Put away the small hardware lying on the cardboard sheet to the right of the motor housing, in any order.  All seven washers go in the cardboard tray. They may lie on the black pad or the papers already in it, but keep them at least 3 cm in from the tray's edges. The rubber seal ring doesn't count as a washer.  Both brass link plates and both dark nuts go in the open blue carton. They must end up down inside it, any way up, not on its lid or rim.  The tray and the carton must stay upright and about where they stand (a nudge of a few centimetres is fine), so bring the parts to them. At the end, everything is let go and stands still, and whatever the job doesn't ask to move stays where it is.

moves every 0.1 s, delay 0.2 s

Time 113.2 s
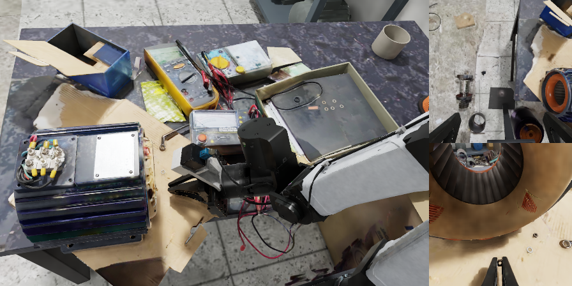C558 R496630304411545505506500600007 L403565287489589545597500524095

hold
hold
R501491505502502501500
R502483508504503503500
R507472520506508504500
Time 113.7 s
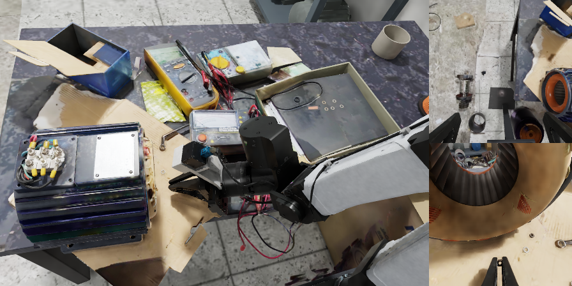C558 R496630305411545507507499600007 L403565287489589545597500524095

R512467530505512504500
R513464548502518501500
R509462562499521498500
R493464569495520495500
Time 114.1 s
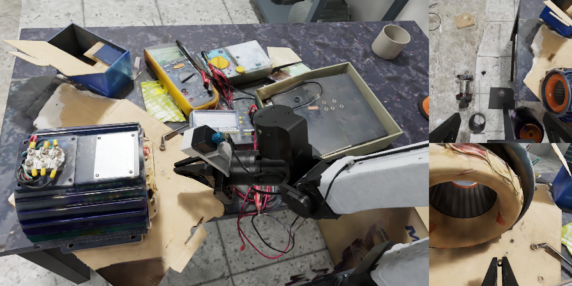C558 R499619313410540519518492598007 L403565287489589545597500524095

R483471568492517493500
R471486558487514490500
R466503551483512487500
R460511543482510485500
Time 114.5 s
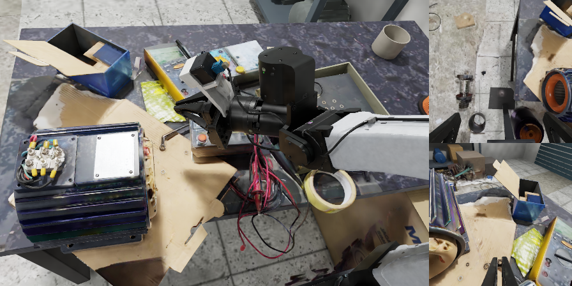C558 R495604334415539534533490594007 L403565287489589545597500524095

R456511537483509485500
R453510536485509486500
R453510537487509486500
R451510539490509489500
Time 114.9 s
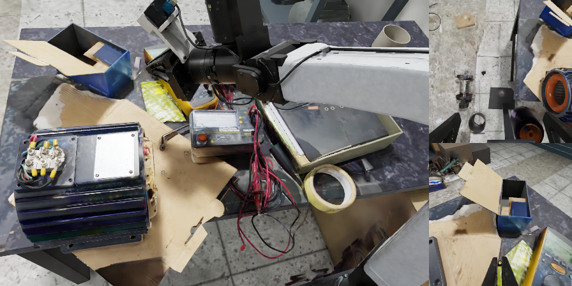C558 R479601352423553536542498591007 L403565287489589545597500524095

R449509539492509490500
R448513538495508494500
R447516537497506496500
R453532531498504498500
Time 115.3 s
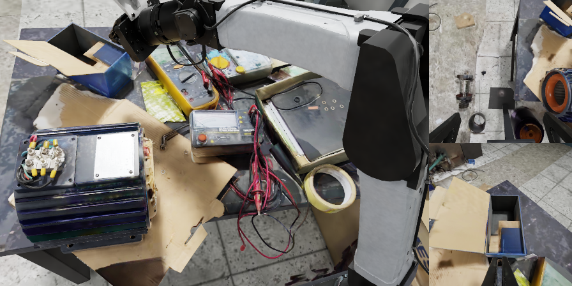C558 R461599368429559539548499588007 L403565287489589545597500524095

R458546527499502499500
R473558515496501496500
R482561508495501495500
R489549501495501495500
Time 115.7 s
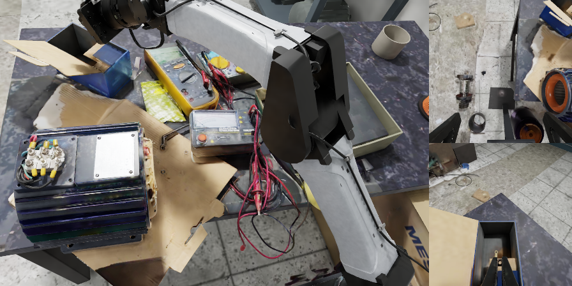C558 R448605378430558542550498587007 L403565287489589545597500524095

R491534499497501497500
R491518498
R491509498
R492506498
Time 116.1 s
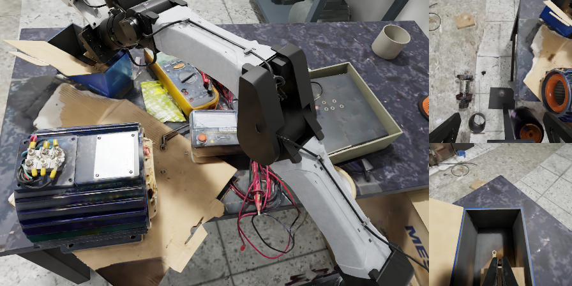C558 R447620379434564539551499586007 L403565287489589545597500524095

R492507498
R493508498500500501515
R493508498500500501515
R493508498500500501510
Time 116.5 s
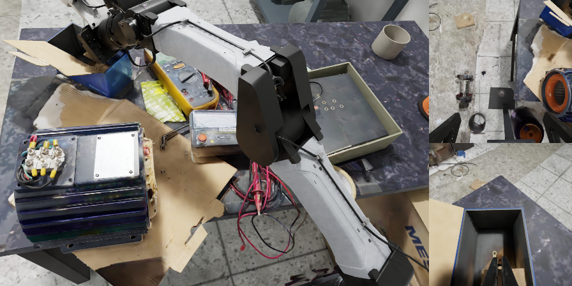C558 R446619379433563540551499586011 L403565287489589545597500524095

R493508498
R493508498
R494509498
R494509498
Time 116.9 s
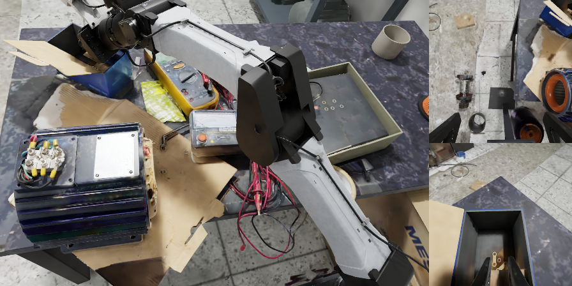C558 R446619380433563540551499586021 L403565287489589545597500524095

R495509498
R495510498
R495510498
R495510498
R495510498
R495510498
R495510498
R495510498
R495510498
R496509498
R497506499
R498502501
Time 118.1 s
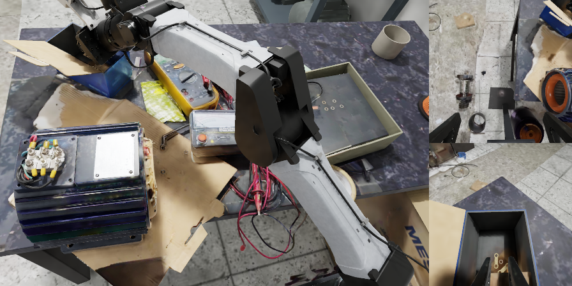C558 R445621379433563539550500586021 L403565287489589545597500524095

hold
hold
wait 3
R499498501
R499496501
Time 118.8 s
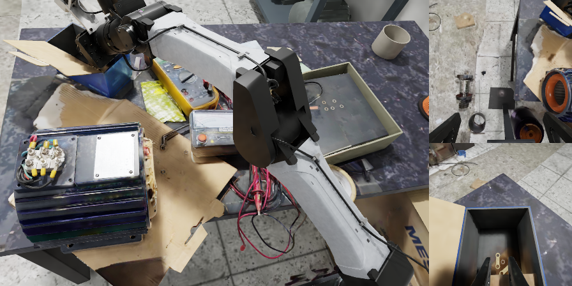C558 R445622379433563539551500586021 L403565287489589545597500524095

R499495501
R499496500
R499496500
R499496500
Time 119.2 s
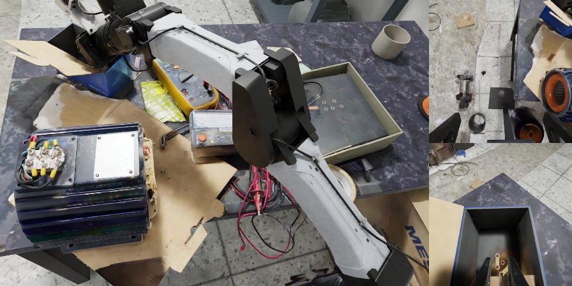C558 R445622379433563540551500586021 L403565287489589545597500524095

R500496500
R500488499
R501479499502500501500
R505456499504501505500
R509435497507503507500
R521425488507505508500
R530413482509507510500
R539422474510509511500
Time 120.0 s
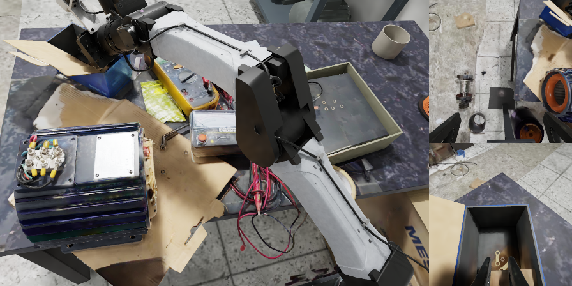C558 R447618377434563541553500585021 L403565287489589545597500524095

R542436472510511512500
R544458469509512512500
R544473469508512512500
R544479469509512513500
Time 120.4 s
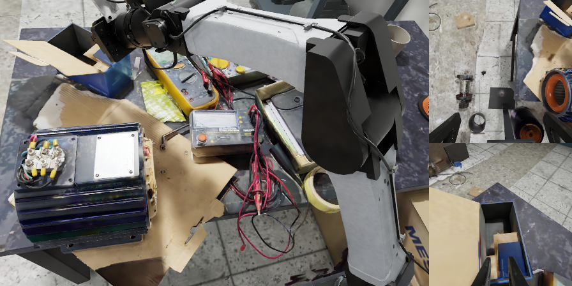C558 R461603367434557550560499580021 L403565287489589545597500524095

R544476470510512515500
R543471471512512517500
R542467471513512518500
R542468471513512519500
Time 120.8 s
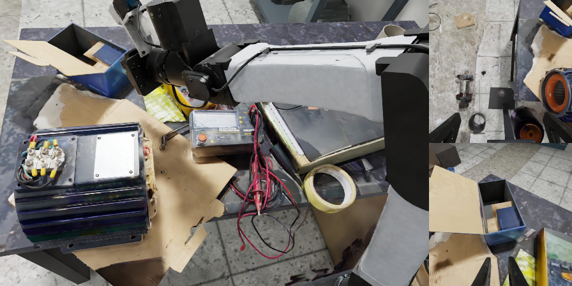C558 R476607354437552558568501573021 L403565287489589545597500524095

R543472469512512520500
R543479464511510520500
R542484460510509519500
R531499449507503515500
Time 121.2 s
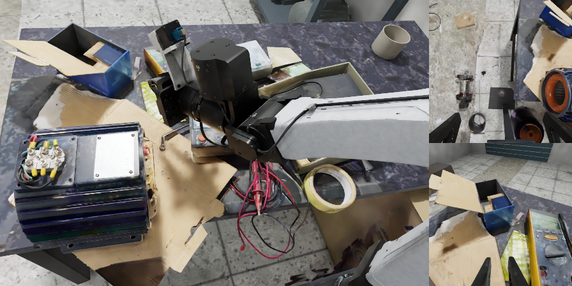C558 R490606342438539568575505566021 L403565287489589545597500524095

R522511441504499512500
R509527442499494504500
R501538447496491497500
R498536467496493494500
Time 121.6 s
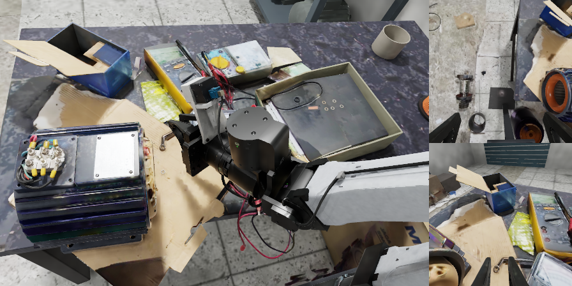C558 R497615322434535566572509568021 L403565287489589545597500524095

R499539480495496491500
R504532491496499492500
R504523496497500494500
R503509499
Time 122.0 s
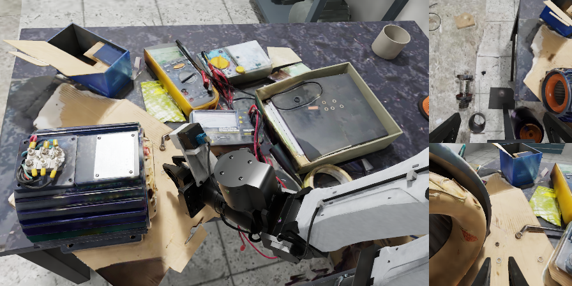C558 R495628313433545558568507573021 L403565287489589545597500524095

R502501500
R501495501
R501495501
R501495501
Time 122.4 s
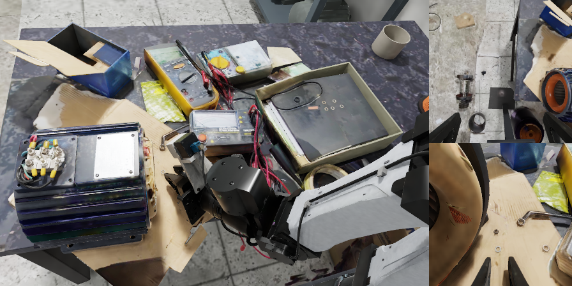C558 R495631312434548557568506573021 L403565287489589545597500524095

R501495501
R501495501
R501495501
R501496501
R502496501
R502496501
R502496501
R502496501
R502496501
R502496501
R502496500
R502496501
R502496501
R502496500
R502496501
R502496501
R502496501
R502496500
R502496501
R502496500
R494497506
R487498511
R485501512501502500500
R489506510
R497511505499501497500
R500514503498501496500
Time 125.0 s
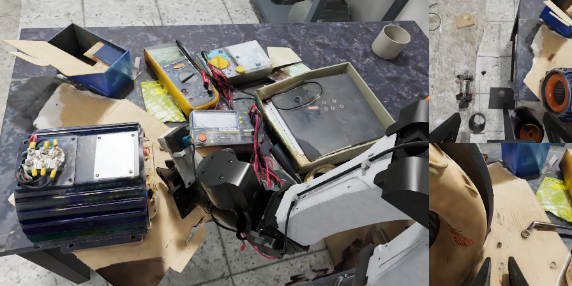C558 R491631315434547558568506573021 L403565287489589545597500524095

R503514501498501496500
R506517498497500494500
R508514499498501495486
R508511498498501495486
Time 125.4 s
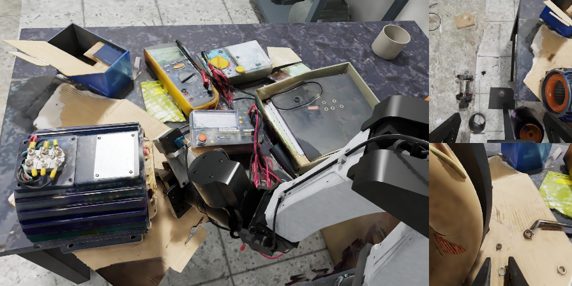C558 R490635316435550557568505573021 L403565287489589545597500524095

R507511498498500496494
R508511498498500495500
R508511498498500495500
R507511498498500495500
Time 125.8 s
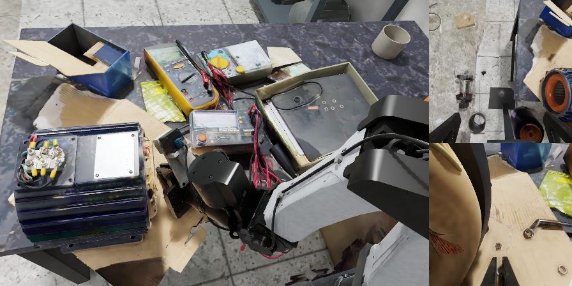C558 R490635316435550558569505573008 L403565287489589545597500524095

R504504499499500498500
R501497500500500500500
R506492497501500501500
R513487493
R517485490501500502500
R520486488501500502500
R515495491
R511500493
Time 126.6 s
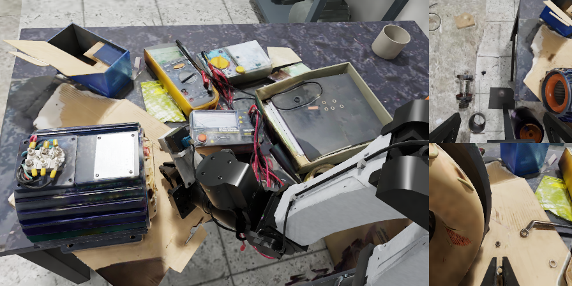C558 R492631315434547558568506573008 L403565287489589545597500524095

R507501496
R506501497
R506501497
R506501497
R506501497
R506501497
R506501497
R504501498
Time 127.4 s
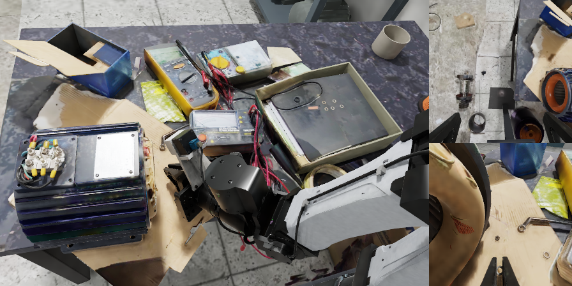C558 R495630313433547558568506573008 L403565287489589545597500524095

R502501499
R501501499
hold
hold
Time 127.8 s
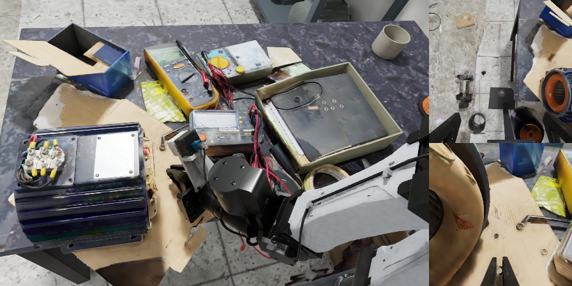C558 R495630313434547558568506573008 L403565287489589545597500524095

hold
R499491500501500502500
R497482500503499505500
R506469503505500507500
R516462506506500508500
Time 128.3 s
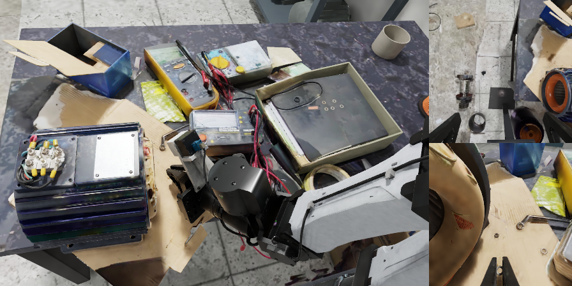C558 R495628313433545559568507573008 L403565287489589545597500524095

R540465515506503504500
R558472523505505500500
R572485527504508495500
R575494526503509492500
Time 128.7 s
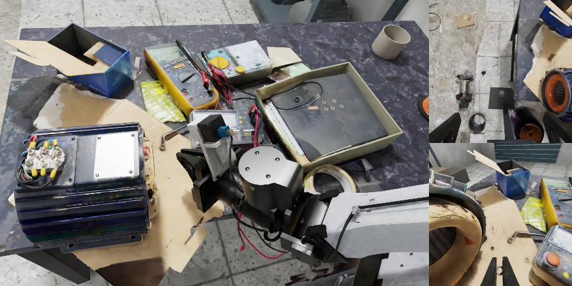C558 R502615316431534564571509570008 L403565287489589545597500524095

R575500527501511490500
R575502529499514489500
R577502531497518491500
R577500534496522494500
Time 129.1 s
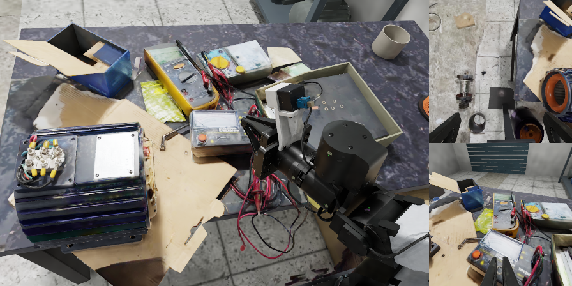C558 R534605331451528582586502551008 L403565287489589545597500524095

R576498536495524496500
R574493539496524497500
R574500541493523498500
R574512541489522499500
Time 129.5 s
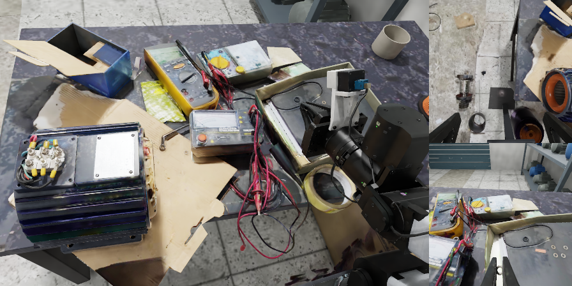C558 R562605341480534592598500521008 L403565287489589545597500524095

R561526537486516500500
R549536533484511501500
R531535526487506502500
R521535522488503502500
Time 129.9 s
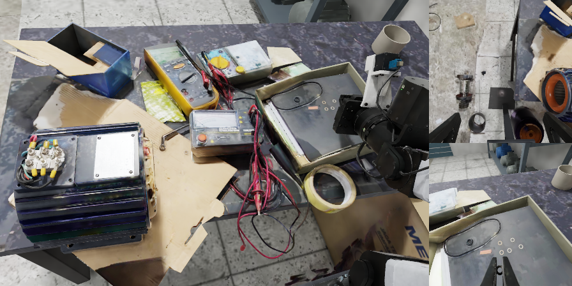C558 R585616352503551586600502496009 L403565287489589545597500524095

R512526515492500502500
R509518514495500501500
R506506511
R503500510
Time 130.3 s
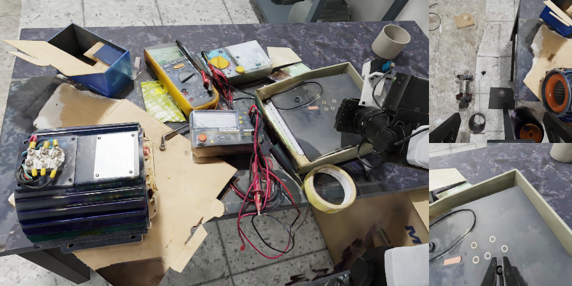C558 R590627356505562578599503491008 L403565287489589545597500524095

R503497508
R503497507
R503497507501498500513
R503497507501498500513
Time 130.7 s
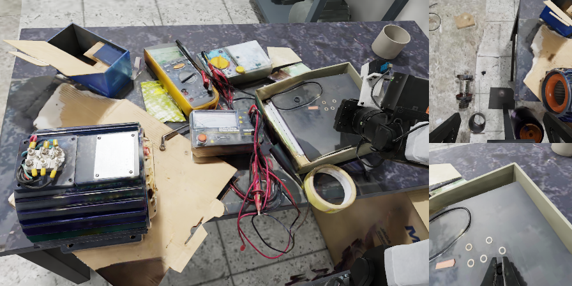C558 R591628356505563578599503490008 L403565287489589545597500524095

R502496507501498500509
R502497507
R501497507
R501497507
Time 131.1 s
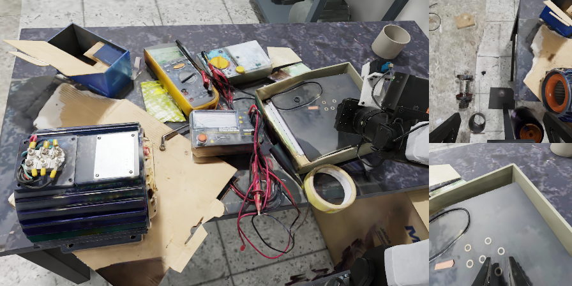C558 R591628357506563578599503490021 L403565287489589545597500524095

R501498507
R501498506
R501498506
R501498506
R501498506
R501498506
R501498506
R501499505
R501502502
R500503500
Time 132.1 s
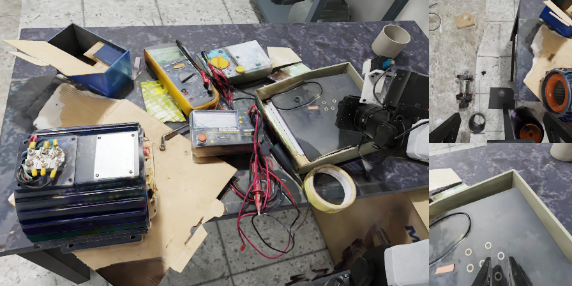C558 R591626358505561579600503491021 L403565287489589545597500524095

hold
hold
hold
R497493498502500500486
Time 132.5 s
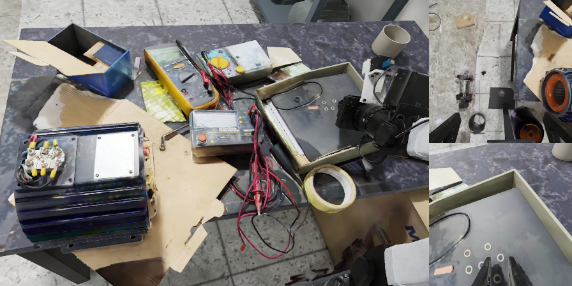C558 R591627358504562578600504492021 L403565287489589545597500524095

R495485496505499499486
R486467489511497498493
R478451482516495497500
R459446472520489497500
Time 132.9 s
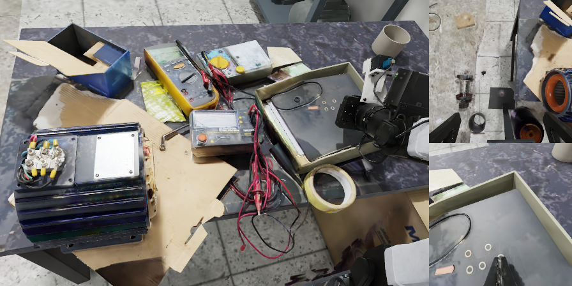C558 R591625358504560580600503492004 L403565287489589545597500524095

R443449467521484498500
R429476459513479501500
R423497456506477503500
R427513457493481507500
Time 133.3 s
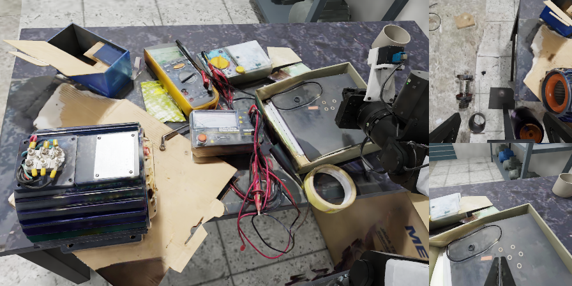C558 R575606349492539592600500509004 L403565287489589545597500524095

R433520458484485511500
R448517465477493511500
R458514471474499510500
R466507478473504507500
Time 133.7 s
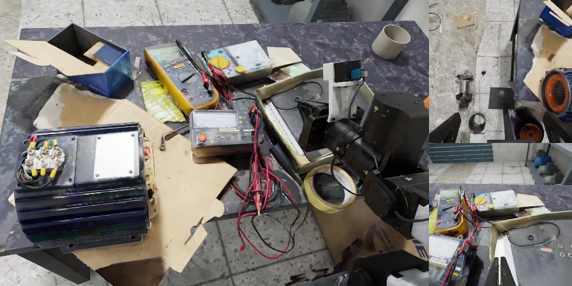C558 R551607338468542585594507532004 L403565287489589545597500524095

R469507480471507504500
R472513481469509499500
R474516481468510495500
R475518481469512490500
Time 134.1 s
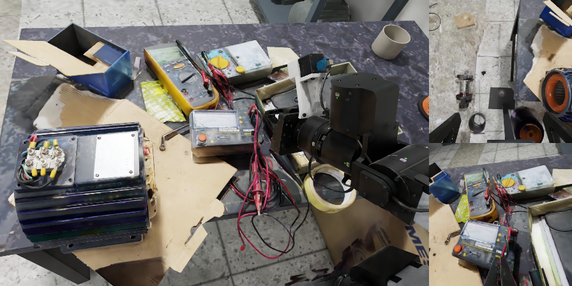C558 R536607332460559570592522534004 L403565287489589545597500524095

R476519482471513487500
R472521484474513483500
R470523487476512480500
R464528490482508481500
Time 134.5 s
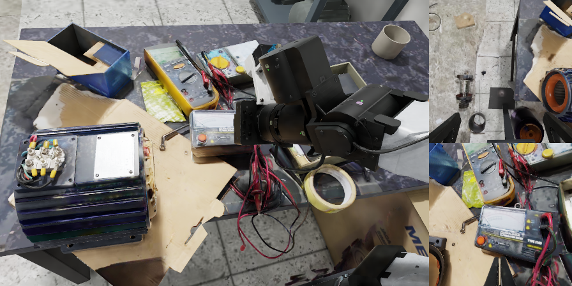C558 R520612328470583547595522522004 L403565287489589545597500524095

R461530493487504482500
R472537491490501484500
R481539492492500485500
R495534492495500487500
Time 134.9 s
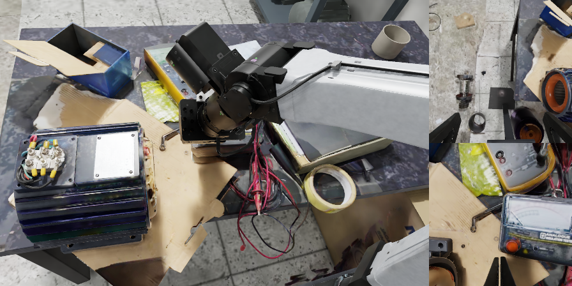C558 R505620327483593533598512518004 L403565287489589545597500524095

R501526494497501489500
R504513496499501493500
R504504499501502495500
R505500499501502496500
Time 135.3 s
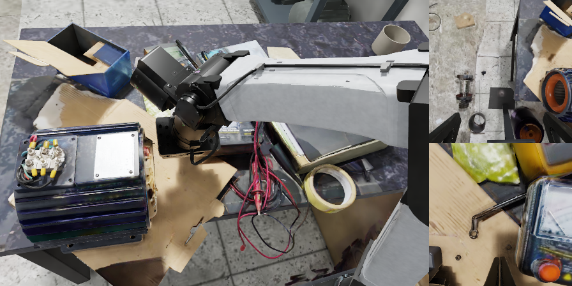C558 R500632325492597525598503520004 L403565287489589545597500524095

R505500499501502496500
R506501498501502496500
R507501498501502496500
R507502498501501496500
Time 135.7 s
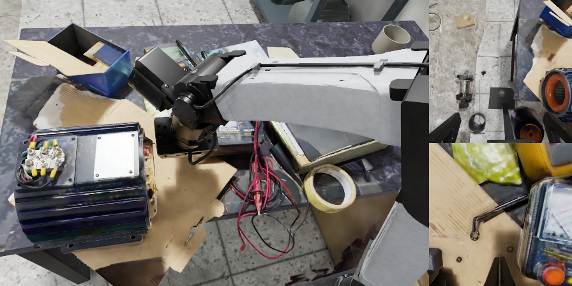C558 R500631325492596525598503520004 L403565287489589545597500524095

R507502498501501496500
R507502498501501496500
R507502498501501496500
R507502498501501496500
R506502498501501496500
R505502497500501496500
R504502497
R503502498
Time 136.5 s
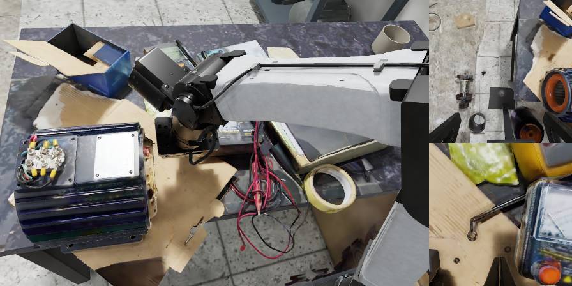C558 R501631325494596526598501519004 L403565287489589545597500524095

R502501499
hold
hold
hold
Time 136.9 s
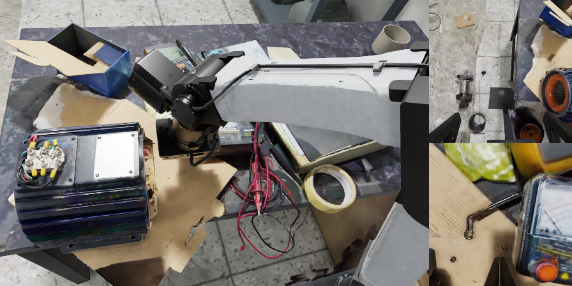C558 R502631325495597526598500519004 L403565287489589545597500524095

hold
R500501507501502500500
R500502514501504501500
R500504518501505501500
R501505519500505501500
